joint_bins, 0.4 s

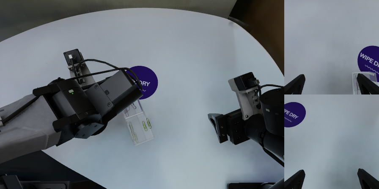R joints 30 42 26 -34 6 7, 207 -207 108, 59 23 -77, 35 -94 -1, 91. L joints -53 86 56 -49 -38 -71, 257 149 119, 59 26 -76, 37 -93 -3, 91. Camera 60 13 599, 37 0 -93, 0 -100 0

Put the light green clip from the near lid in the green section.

128 128 128 128 128 128 255 133 119 118 133 129 135 255
